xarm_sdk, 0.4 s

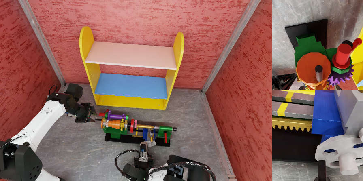R 227 -96 38, 92 -8 -38, -3 -99 14, 9. L 330 192 194, 19 -44 -88, 97 -7 24, 35. Camera -60 -33 882, 66 0 -75, 4 -100 3
right.set_servo_cartesian([226.6, -96.2, 38.5, 159.5, -66.0, 17.0])
right.set_gripper_position(82)
left.set_servo_cartesian([330.4, 191.7, 193.5, 164.6, 24.3, 79.4])
left.set_gripper_position(318)

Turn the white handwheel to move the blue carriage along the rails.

right.set_servo_cartesian([227.7, -107.8, 28.8, 159.7, -66.5, 16.5])
right.set_gripper_position(0)
left.set_servo_cartesian([330.4, 191.7, 193.5, 164.6, 24.3, 79.5])
left.set_gripper_position(320)
